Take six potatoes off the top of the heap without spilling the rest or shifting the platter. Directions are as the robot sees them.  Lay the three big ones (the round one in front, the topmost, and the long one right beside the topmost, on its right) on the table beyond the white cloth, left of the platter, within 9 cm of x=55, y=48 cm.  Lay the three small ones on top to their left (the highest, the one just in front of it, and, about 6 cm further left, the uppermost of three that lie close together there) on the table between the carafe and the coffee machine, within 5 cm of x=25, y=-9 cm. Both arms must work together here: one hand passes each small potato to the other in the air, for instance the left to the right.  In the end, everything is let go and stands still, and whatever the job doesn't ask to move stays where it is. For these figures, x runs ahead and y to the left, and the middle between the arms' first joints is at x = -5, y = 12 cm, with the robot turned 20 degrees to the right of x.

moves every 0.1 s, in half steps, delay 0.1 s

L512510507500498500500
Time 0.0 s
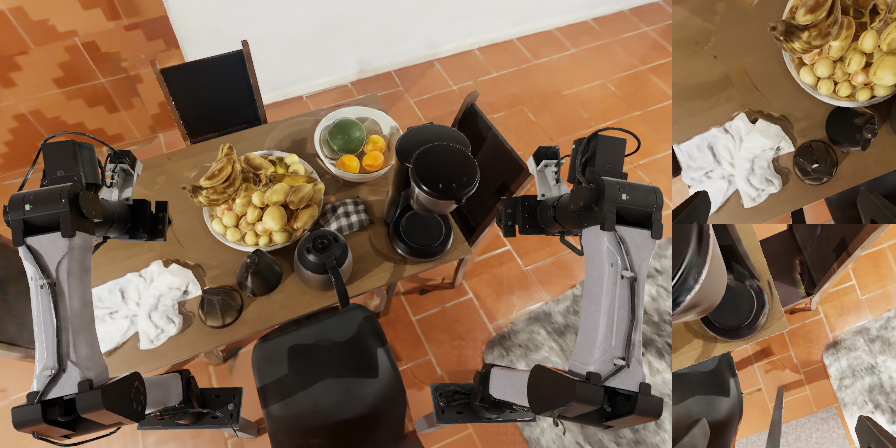C559 R582656348498589545600501502092 L407656347501588547600499499092

L526522516498496499500
L543534527498490499500
L552540532498484499500
L547540528496482499500
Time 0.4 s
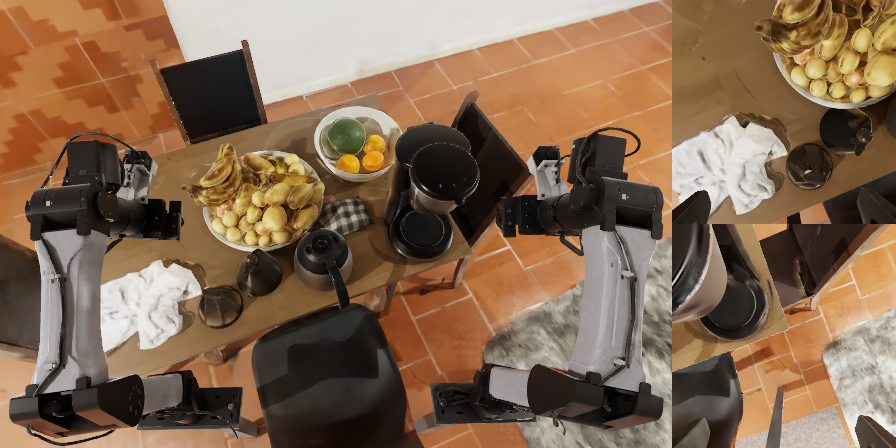C559 R582656348498589545600501502092 L413660350502589546600499497092

L545542529496478499500
L545544534496476500500
L548546533496476500500
L547548535496476500500
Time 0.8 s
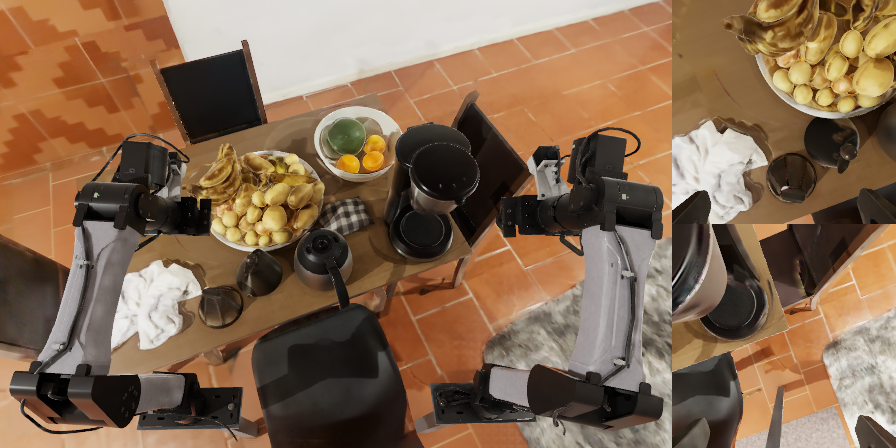C559 R582656348498589545600501502092 L423668355500590543600499502092

L549548535498476499500
L547546535498476499500
L549546533498476499495
L551546536497476501495
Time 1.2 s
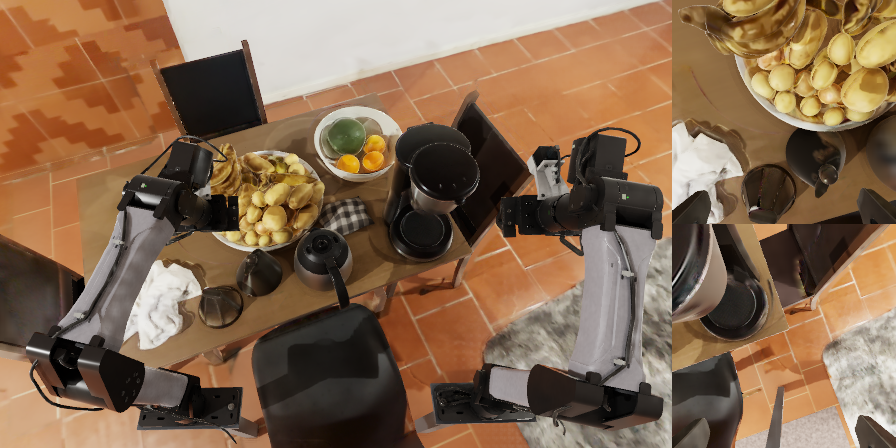C559 R582656348498589545600501502092 L432676360497591541600499509091

L551546536497478501500
L550546538500478500500
L553540541502478501500
L553536541503480499500
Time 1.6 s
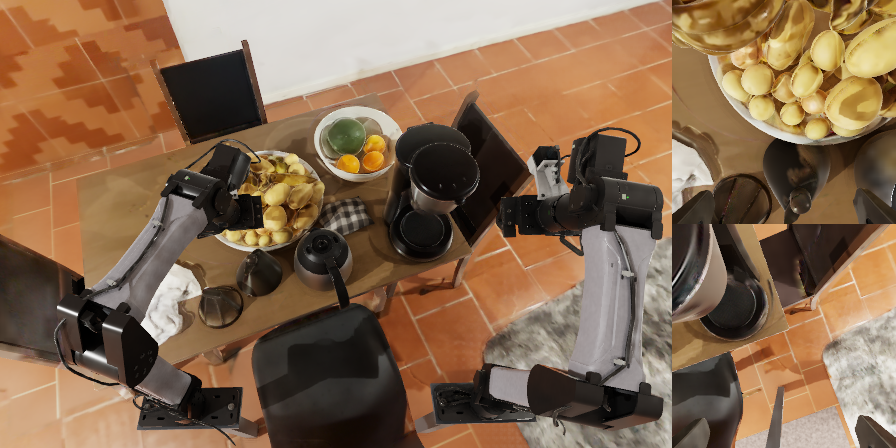C559 R582656348498589545600501502092 L441686365493593536599501516088

L550528542503480499500
L548514543507482498500
L542504541510484497500
L537500537510486497500
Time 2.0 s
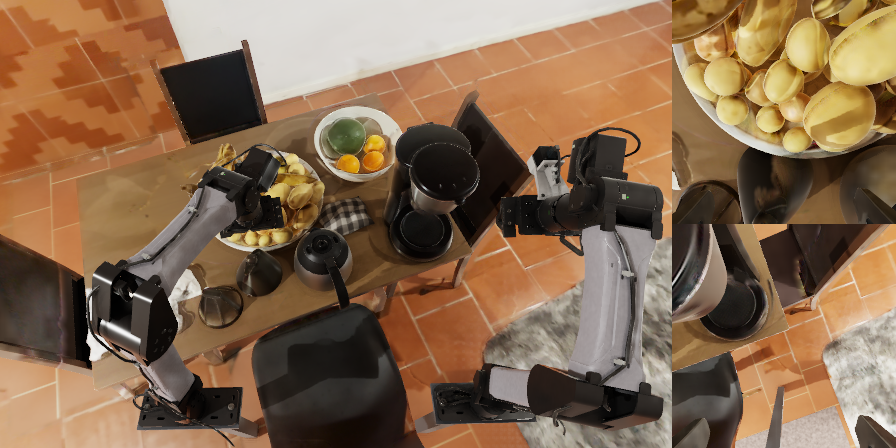C559 R582656348498589545600501502092 L449694369490594532597503522088

L530498535510488497500
L521490529510490497500
L520490527510492497500
L520488527510492497500
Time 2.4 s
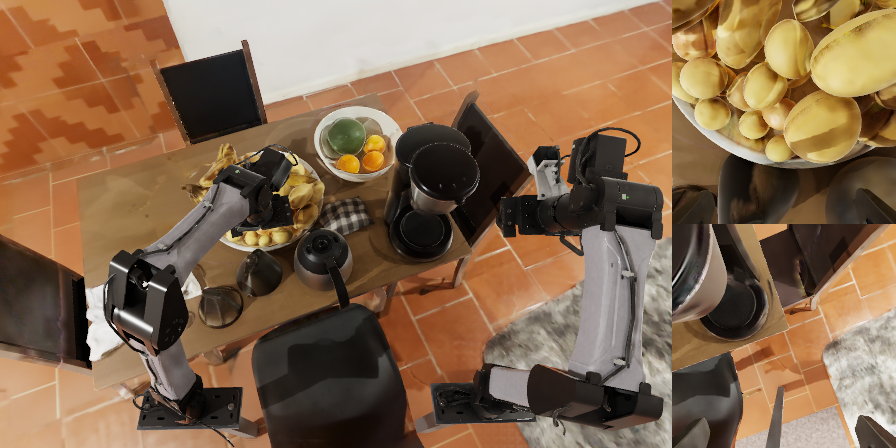C559 R582656348498589545600501502092 L452697371489594531596503526088

L523492525509494499500
L523492525509494499500
L523492525509494499500
L522492527509494499500
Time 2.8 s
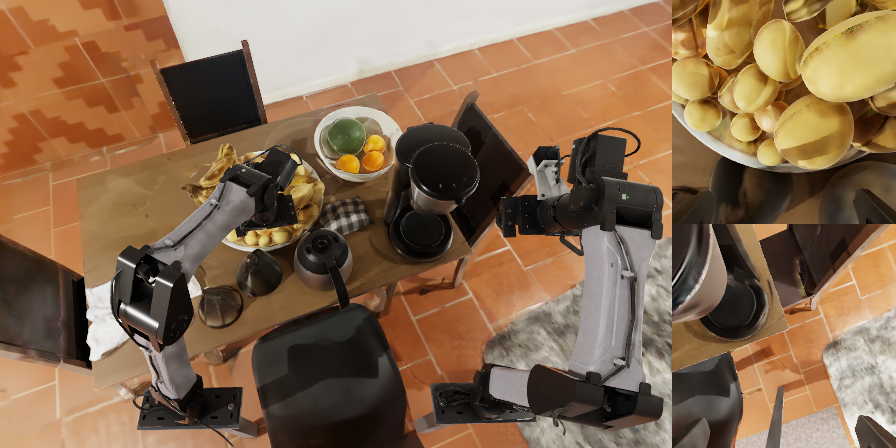C559 R582656348498589545600501502092 L454698372488594531596503528088

L517488523509494499500
L514486520509496499500
L510482519510496497500
L510482519510498497500
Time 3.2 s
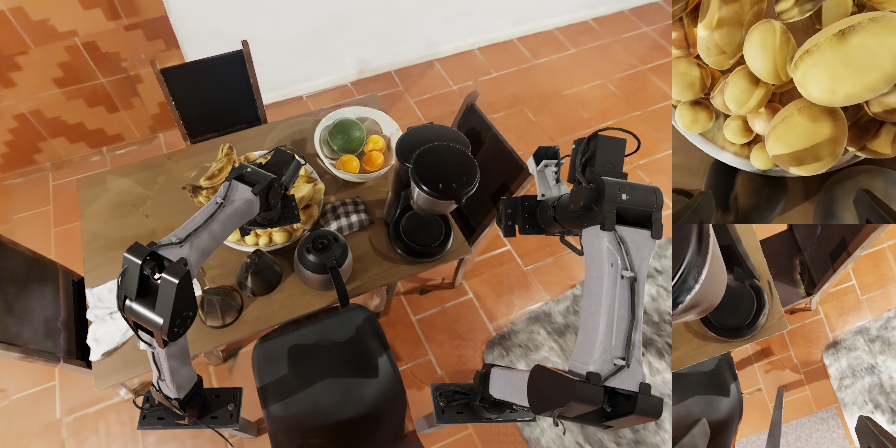C559 R582656348498589545600501502092 L456700373487594530596503529088

L510482519510498497500
L508482518509498499500
L508486514507498498500
L505492510
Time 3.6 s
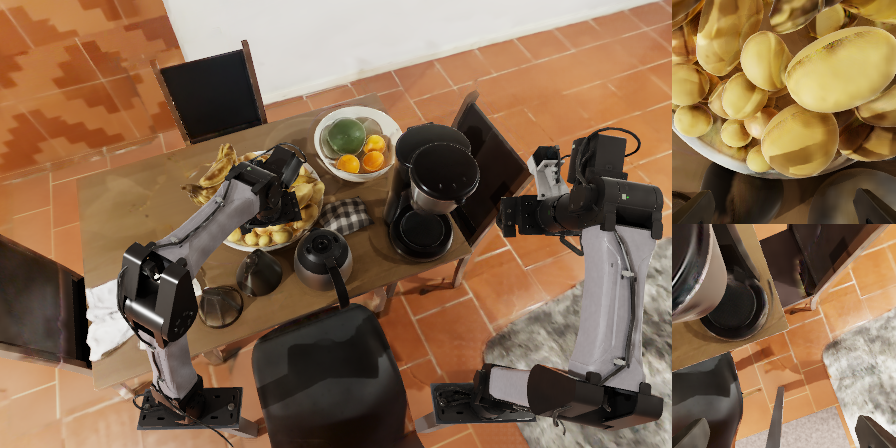C559 R582656348498589545600501502092 L456698375488594533596502529088

L502498505
hold
hold
hold
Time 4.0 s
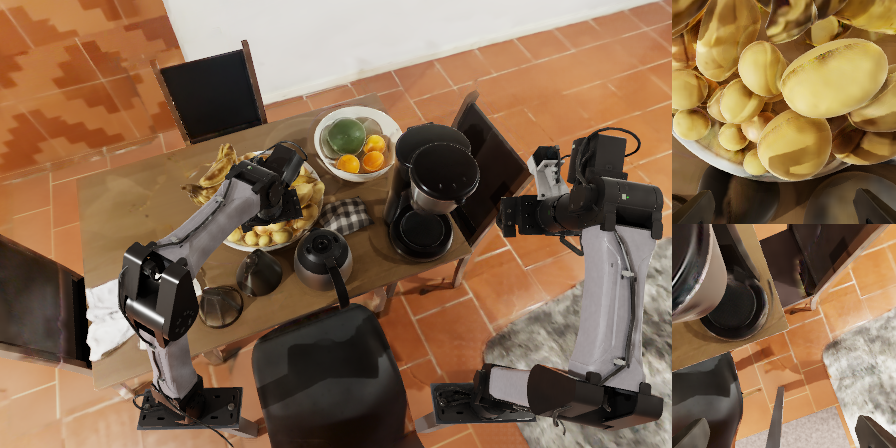C559 R582656348498589545600501502092 L457697375488593534595501530088

hold
L497520507
L497536514500502500500
L493540506
L484550496492504505500
L482554496492504505500
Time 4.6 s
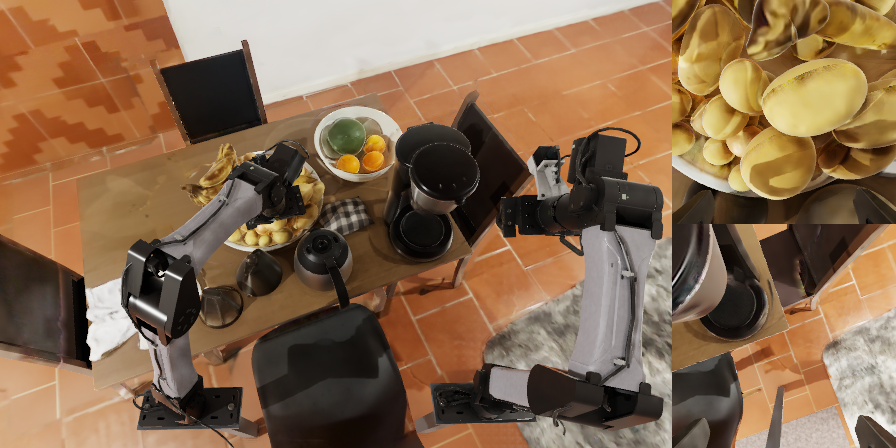C559 R582656348498589545600501502092 L459699379490592538595498530088

L482554496492504505500
L479550492489504507500
L479544492489502507500
L481540495490502505500
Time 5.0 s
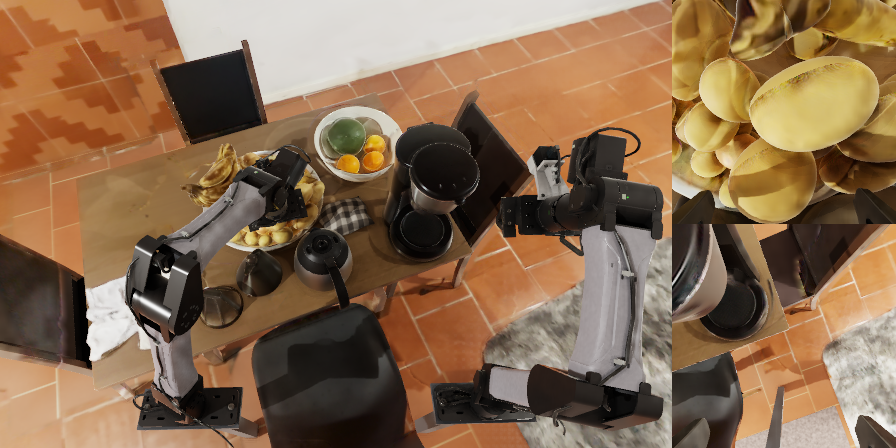C559 R582656348498589545600501502092 L459703380490592538596498529088

L481538495492502505500
L481536493492502504500
L481534493492502505500
L483534494490502505500
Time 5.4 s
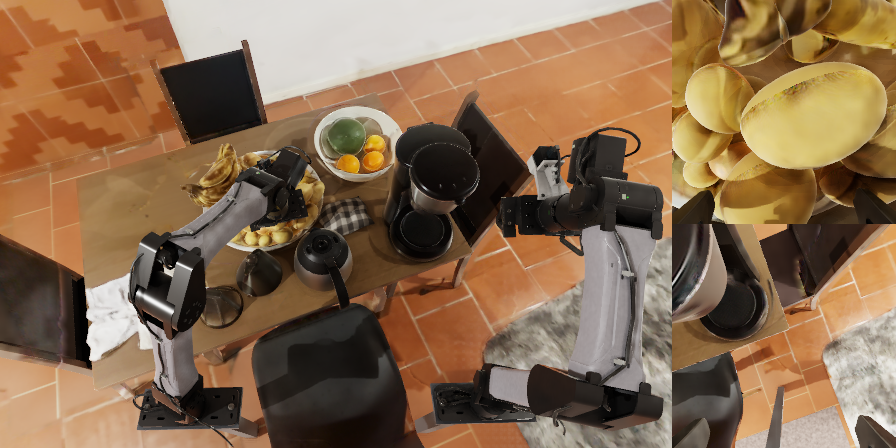C559 R582656348498589545600501502092 L459706382490592538596498529088

L483530494490502505500
L483522494492502504500
L485514494
L486512493
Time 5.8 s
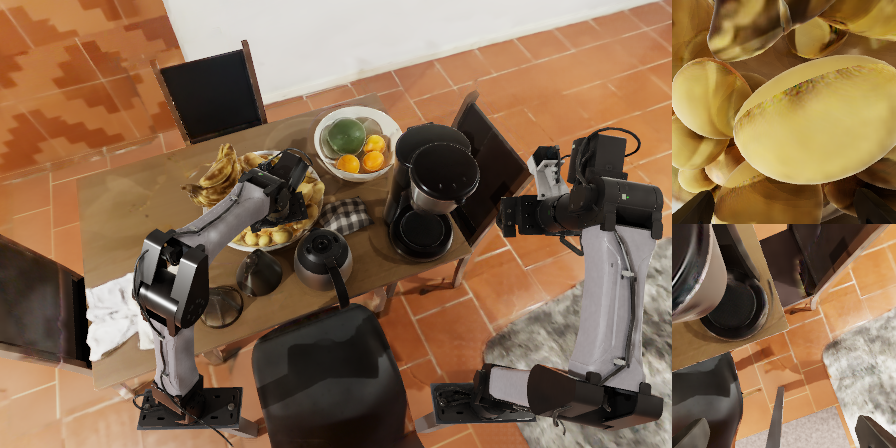C559 R582656348498589545600501502092 L459708382489592537596500529088

L486512493
L486512493
L486512493
L491512490
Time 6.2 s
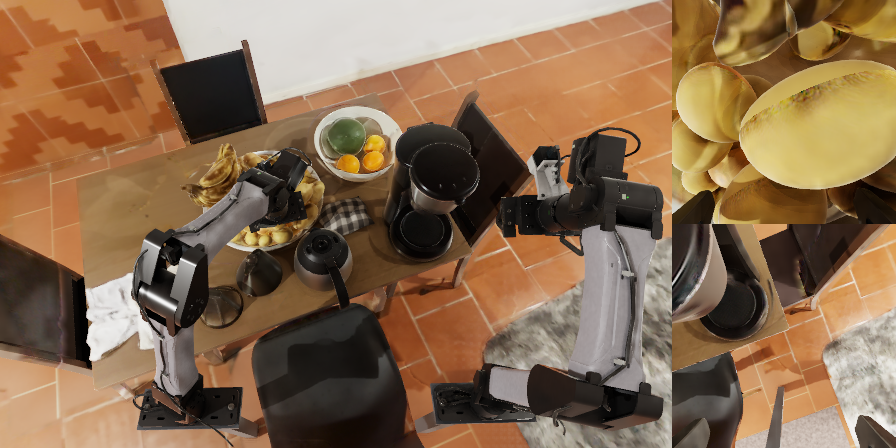C559 R582656348498589545600501502092 L458709382489593536596501528088

L496508492
L500502496
hold
hold
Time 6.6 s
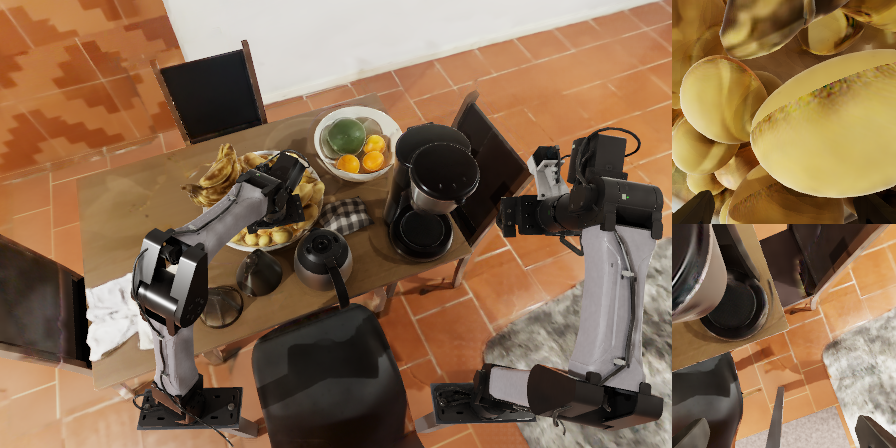C559 R582656348498589545600501502092 L457710381488593535596502528088

hold
hold
hold
hold
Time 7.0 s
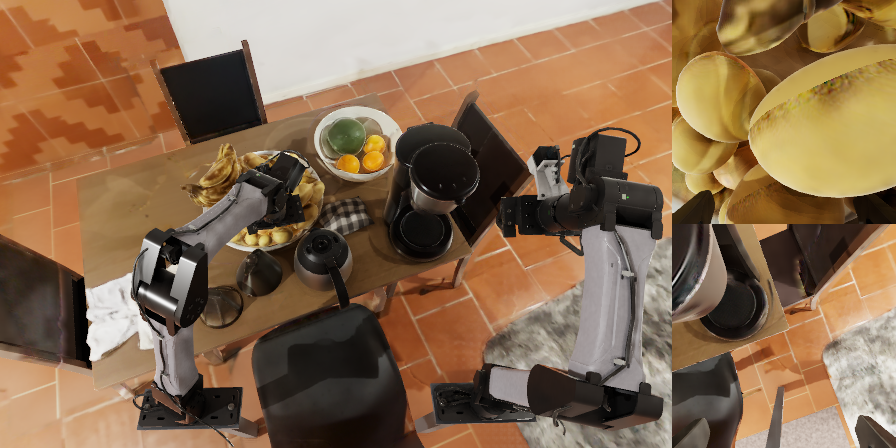C559 R582656348498589545600501502092 L457710381488593534596502528088

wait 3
L500496500500498500460
L500496500500500500460
L502496501500500500460
L502496501502500501460
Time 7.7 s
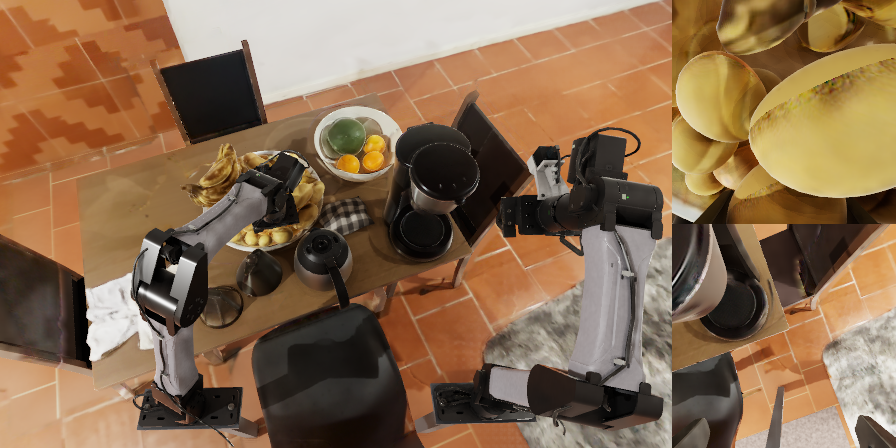C559 R582656348498589545600501502092 L457710381489593534596502528060

L502496501502500501460
L500496500502500501460
L500486494
L500476487
L499450485
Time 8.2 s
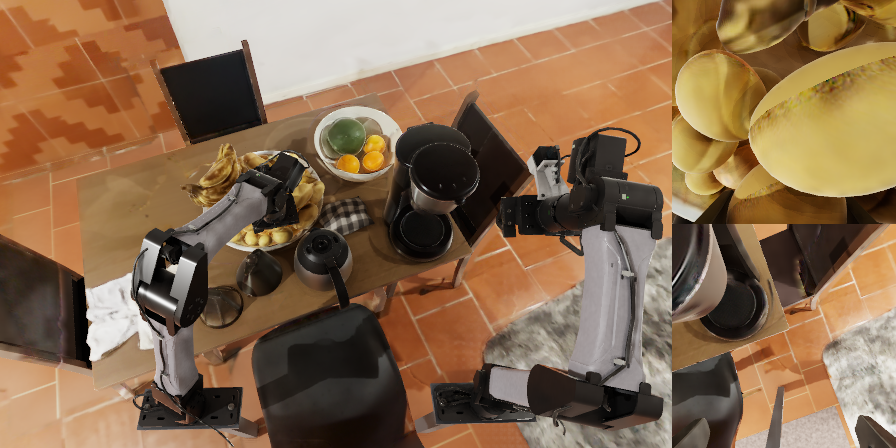C559 R582656348498589545600501502092 L457710381488593534596502528060

L500426483
L476424491510498495490
L455428500515498493490
L446444495513500494490
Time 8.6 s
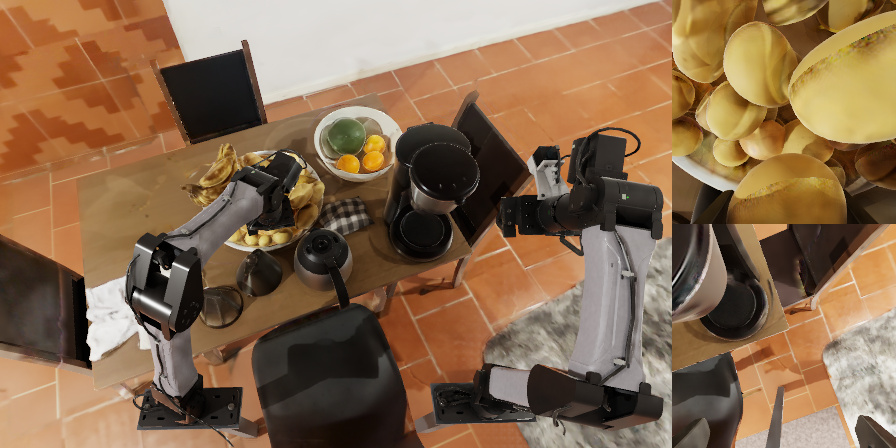C559 R582656348498589545600501502092 L453703376488594532596503528060

L428472488505500498490
L425490483
L422496481
L448490489504506500490
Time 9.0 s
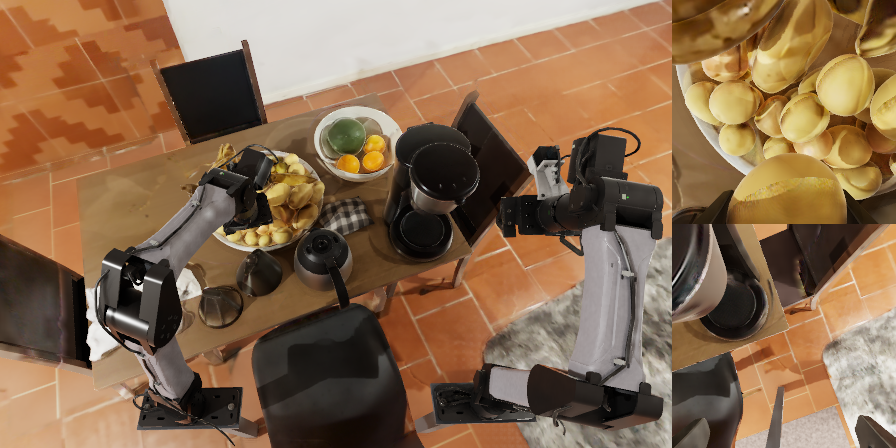C559 R582656348498589545600501502092 L441701374487594532595503531060

L450488490505506498490
L442490489505506498490
L424492487
L445490492503506499490
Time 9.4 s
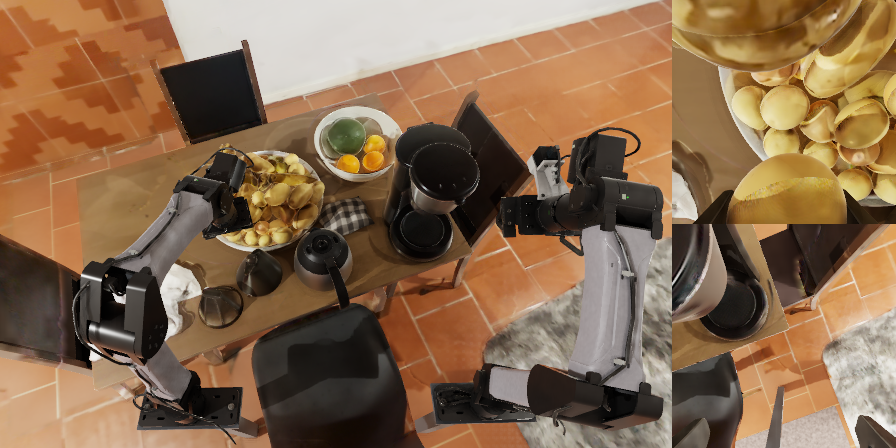C559 R582656348498589545600501502092 L428702372487594532595502532060

L449492498503508499490
L444496501503508499490
L425498500503506499490
L447494499504506500490
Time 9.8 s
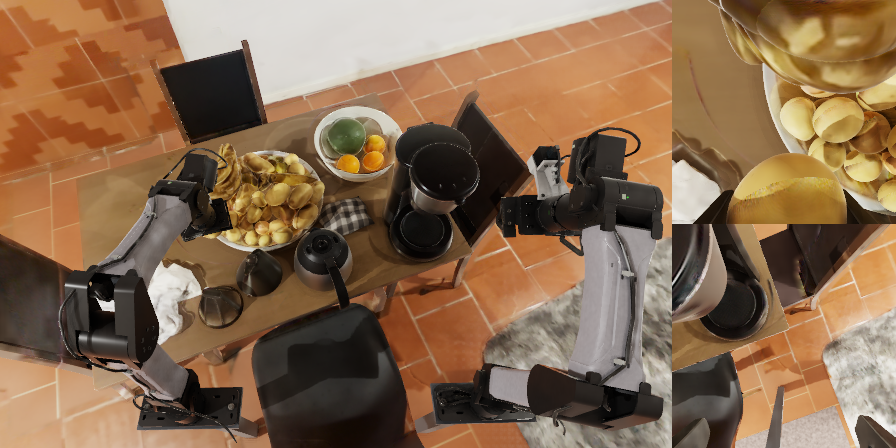C559 R582656348498589545600501502092 L419702371487594532595502532060

L450494507505508498490
L444496513505508498490
L428500516505506498490
L448500513503506499490
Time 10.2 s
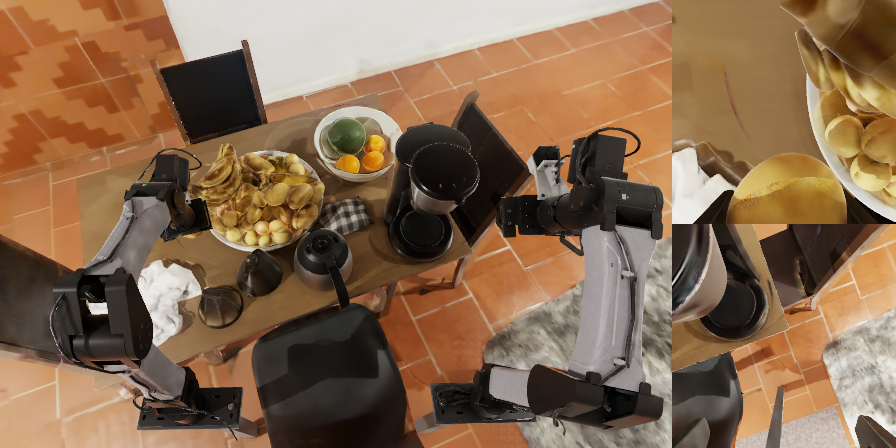C559 R582656348498589545600501502092 L405702372486593533594502534060

L452506520503508499490
L448510530501510498490
L430514538501508498490
L448504536503508499490
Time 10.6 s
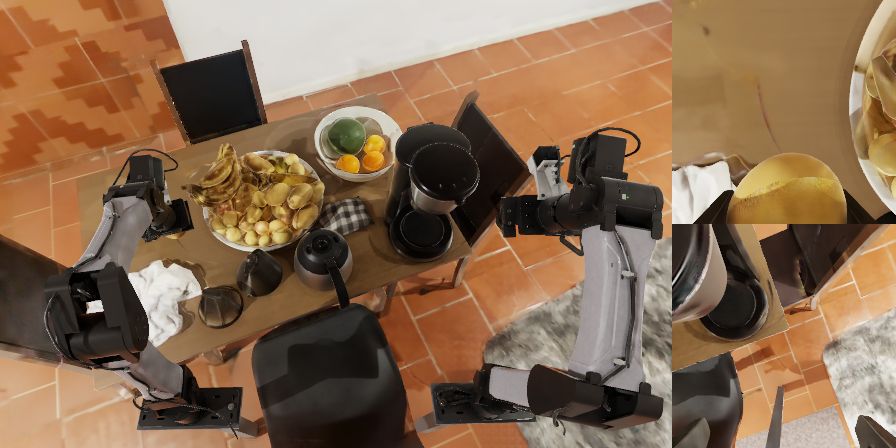C559 R582656348498589545600501502092 L397704372487594532594502534060

L450498543506508500490
L444496552509508499490
L428500556507506498490
L448502542505506498490
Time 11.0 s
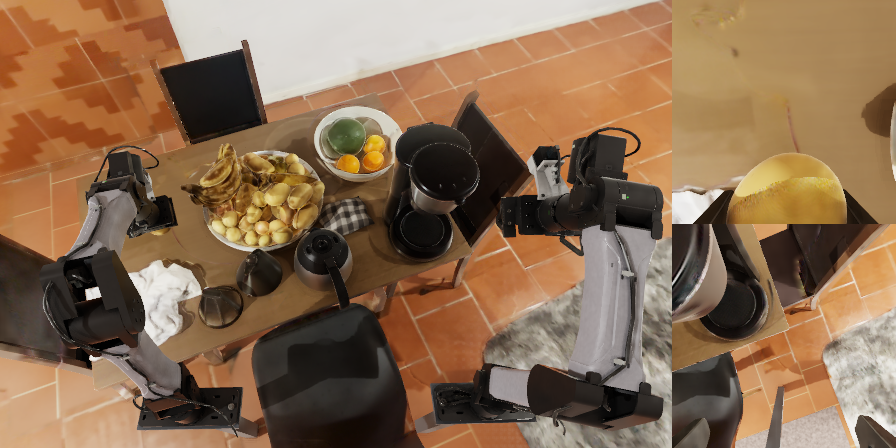C559 R582656348498589545600501502092 L387706376487594532594502533060

L449502545504506500490
L446500553505508498490
L431502560505506498490
L449504541504506500490
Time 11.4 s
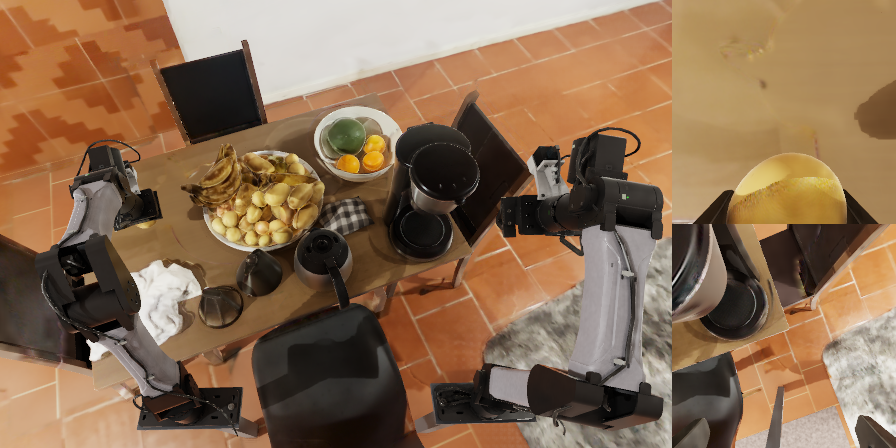C559 R582656348498589545600501502092 L375707383487594532594502534060

L452506542504506500490
L447506551505506498490
L435508559505504498490
L441528549
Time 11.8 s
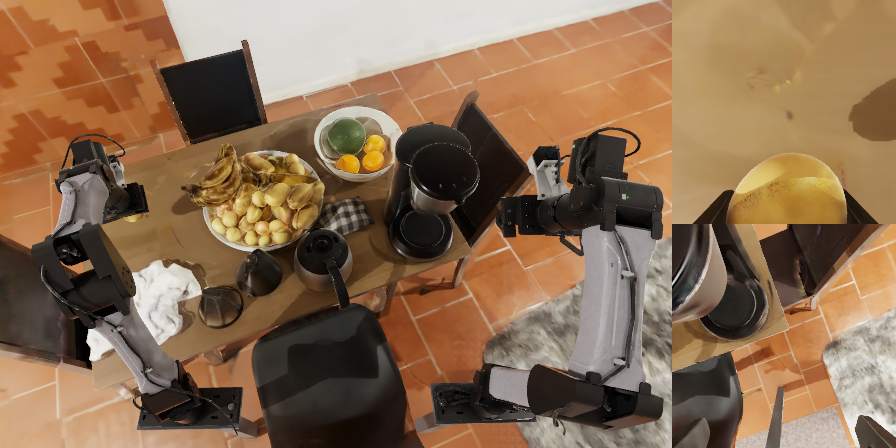C559 R582656348498589545600501502092 L367708387487594532594502533060

L456540543503504499490
L477532532503506499490
L487532529505506498490
L491526529509506499490
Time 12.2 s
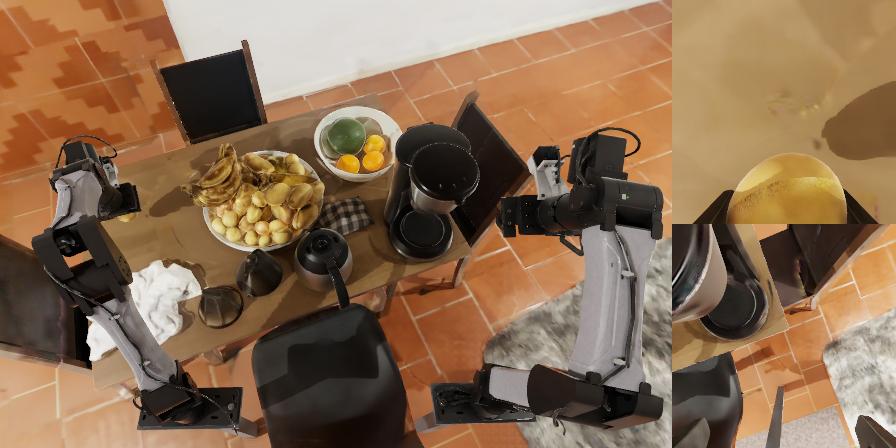C559 R582656348498589545600501502092 L360715391487594530594502534060

L492530527507504498490
L499536515
L501544509
L502542507
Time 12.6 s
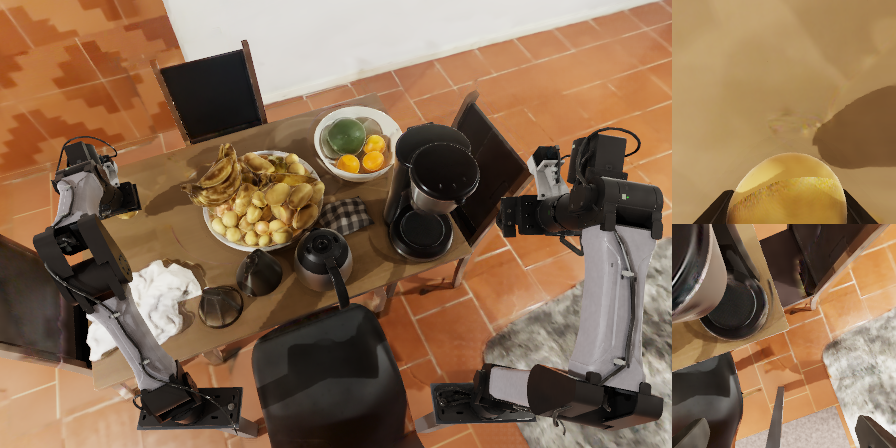C559 R582656348498589545600501502092 L359717394486593534594502533060

L502542505
L506544502498502495490
L506540502498502495490
L506538502498502495490
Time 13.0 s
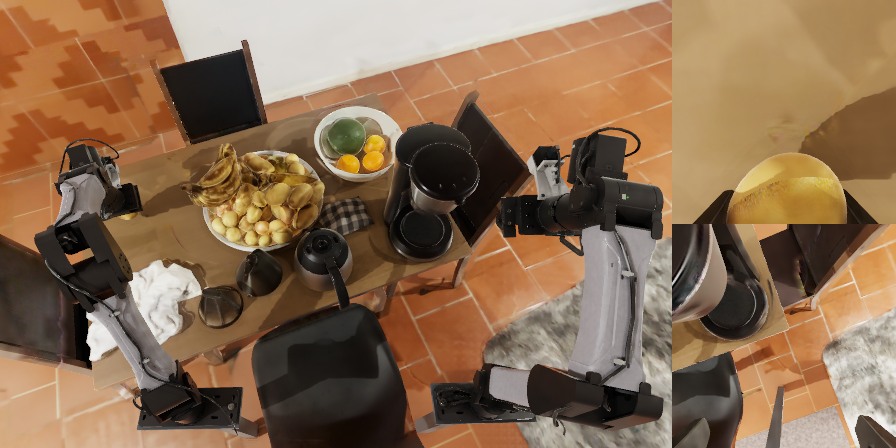C559 R582656348498589545600501502092 L358719395486593534594502533060

L505538504
L505536504
L506532500498502495490
L506528500498502495490
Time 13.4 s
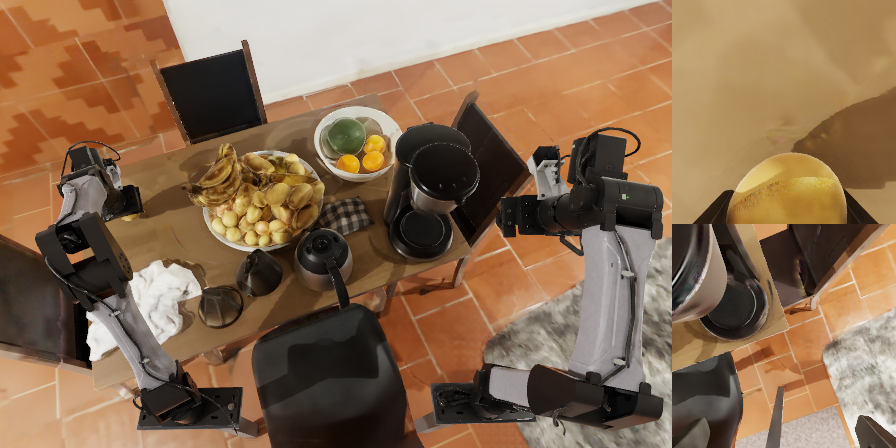C559 R582656348498589545600501502092 L358721395486593534594502533060

L506526502
L506524502
L506524502
L506522502
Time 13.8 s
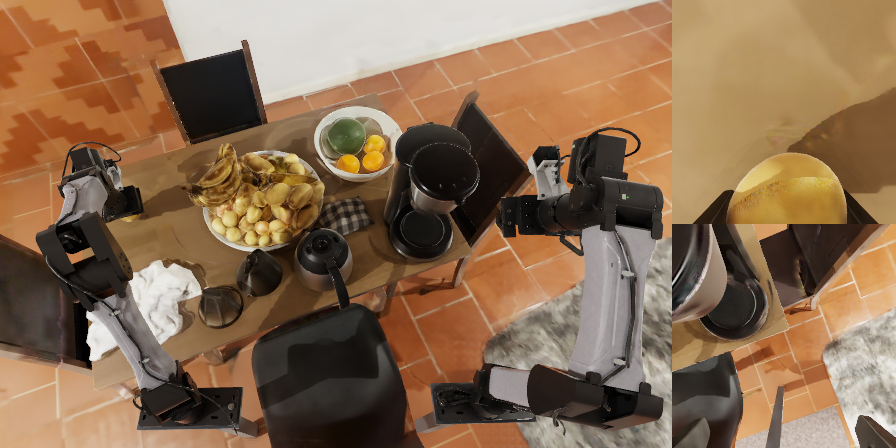C559 R582656348498589545600501502092 L358722395486593534594502533060

L504516501
L502506501
hold
hold
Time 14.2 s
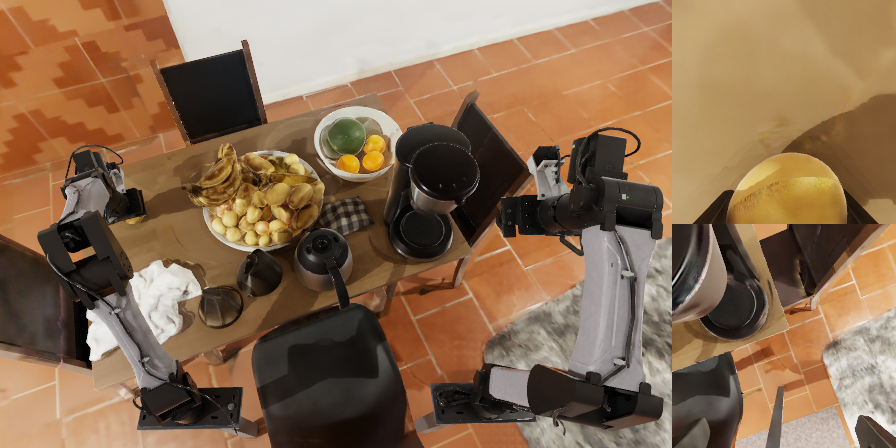C559 R582656348498589545600501502092 L359725395488594533595500532060

hold
L500498500500502500517
L500498500500500500516
L500498500500500500514
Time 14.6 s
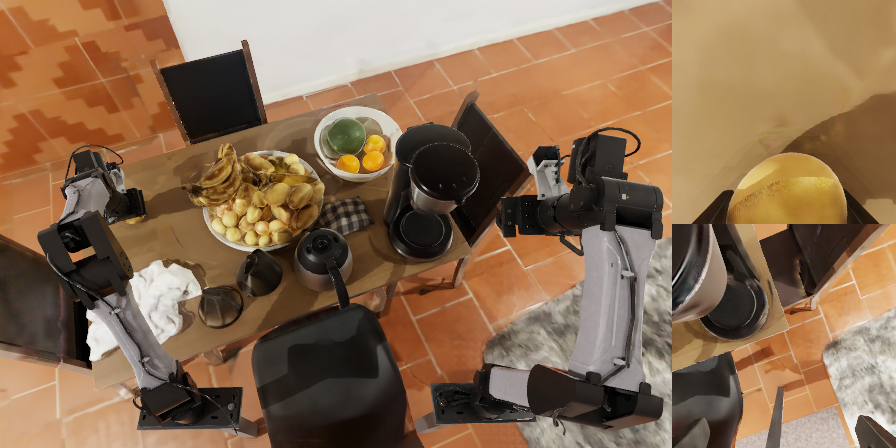C559 R582656348498589545600501502092 L359725395488593534595500532068

hold
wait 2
L499476497
L500454496
L504426495502502501500
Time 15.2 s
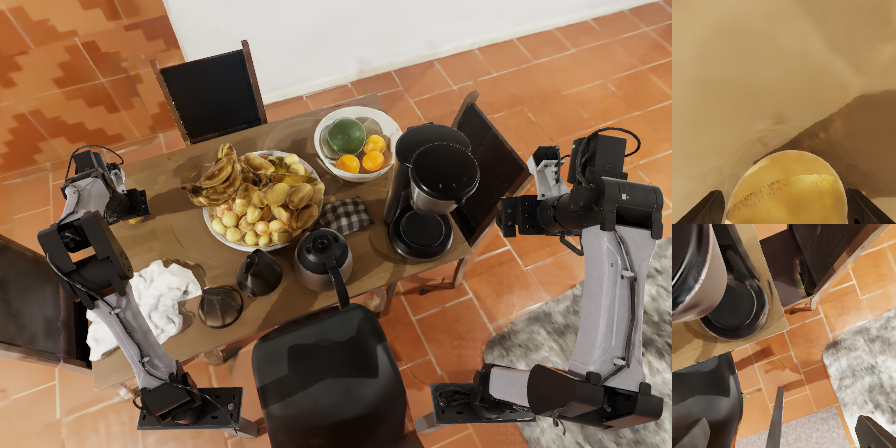C559 R582656348498589545600501502092 L360725394490594531595500532075

L502394505509504505500
L528378500512514507500
L556368493516524508500
L574378489517530506491
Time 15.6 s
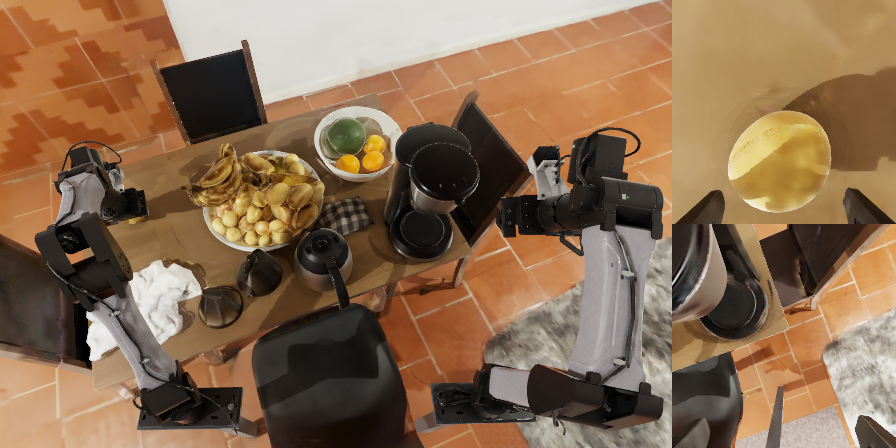C559 R582656348498589545600501502092 L362718390492596528596499530075

L591408478511534504491
L595438474506534502500
L570460477502526501500
L568458478502524501495
